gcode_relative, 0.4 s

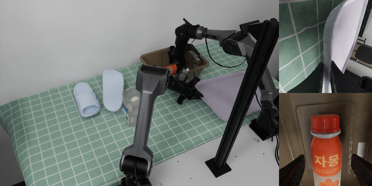R 471 -151 54, 12 3 -99, -99 7 -12, 72. L 242 -136 52, -25 -79 -56, 0 -58 81, 8. Camera -393 477 872, 65 -32 -69, -44 -90 0

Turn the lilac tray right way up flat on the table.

T1 G91 G1 X0.6 Y0.9 Z-16.8 A-0.6 B1.3 C0.1 S72.3
T2 G91 G1 X0.3 Y12.7 Z-5.2 A1.5 B0.0 C0.4 S26.0
